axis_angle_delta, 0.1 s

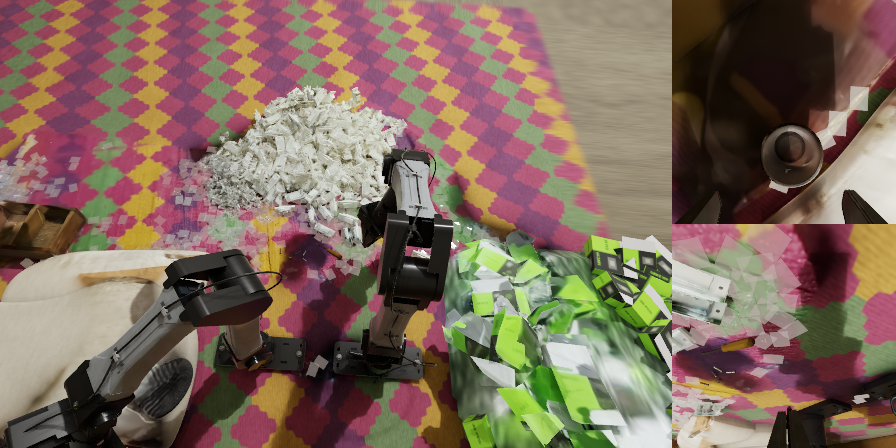R 242 -94 110, -22 32 -92, -80 -60 -2, 3. L -226 387 100, -39 33 -86, 64 77 0, 75. Camera -179 -30 907, 51 1 -86, 7 -100 2

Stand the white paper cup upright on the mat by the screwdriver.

right position: -0.7 -1.5 0.6; rotation: 0.67 0.01 -0.74 2.8; gripper: 0.0
left position: 0.0 0.0 0.0; rotation: -0.52 0.68 0.52 0.2; gripper: 7.4
